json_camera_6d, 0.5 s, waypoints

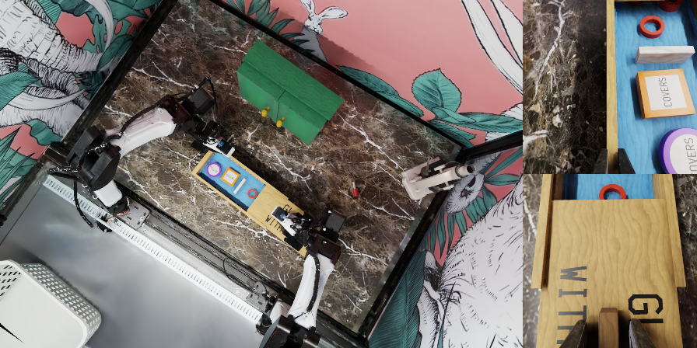R 75 144 1134, -50 -27 82, 61 -79 10, 30. L -118 -71 1167, 57 51 65, -60 79 -10, 8. Camera 1229, 0 -12 -99
{"right": {"position": [0.075, 0.144, 1.134], "rotation": [-0.622, -0.550, -0.556, 0.605, -0.789, 0.103], "gripper": 0.030}, "left": {"position": [-0.118, -0.071, 1.167], "rotation": [0.561, 0.333, -0.758, -0.601, 0.794, -0.096], "gripper": 0.008}}

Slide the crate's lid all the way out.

{"right": {"position": [0.076, 0.143, 1.133], "rotation": [-0.628, -0.547, -0.554, 0.601, -0.793, 0.101], "gripper": 0.005}, "left": {"position": [-0.118, -0.071, 1.167], "rotation": [0.561, 0.333, -0.758, -0.601, 0.794, -0.096], "gripper": 0.002}}
